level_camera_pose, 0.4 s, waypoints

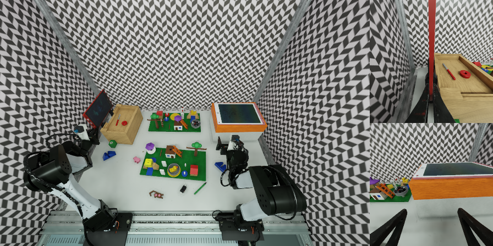R 238 655 424, 1 9 100, 100 2 -2, 92. L -538 641 489, 11 -1 99, 99 1 -11, 6. Camera 795, -1 77 64, 100 1 0
R559664356501509600600502498092 L366660372511499599599501489006

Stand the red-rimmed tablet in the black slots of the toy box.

L366666371510500599599500490000
